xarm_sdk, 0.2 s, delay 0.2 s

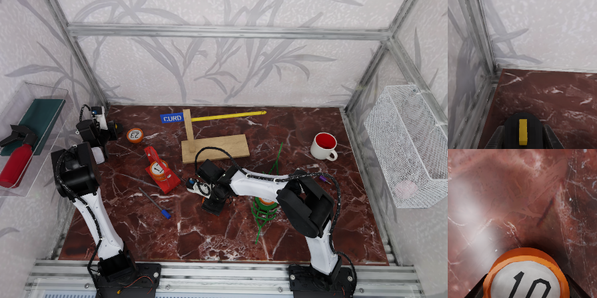R 248 52 25, 10 28 -95, 94 -34 0, 68. L 571 494 81, 94 7 -33, 8 -100 0, 35. Camera -146 6 945, 57 0 -82, 2 -100 1
right.set_servo_cartesian([247.6, 51.6, 25.3, 180.0, -17.3, 70.3])
right.set_gripper_position(602)
left.set_servo_cartesian([570.7, 494.5, 81.4, 179.9, -70.6, 4.7])
left.set_gripper_position(313)

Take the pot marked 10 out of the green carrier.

right.set_servo_cartesian([248.9, 51.8, 26.4, 179.7, -17.9, 70.4])
right.set_gripper_position(785)
left.set_servo_cartesian([553.4, 483.9, 83.9, 181.2, -69.8, 1.8])
left.set_gripper_position(683)
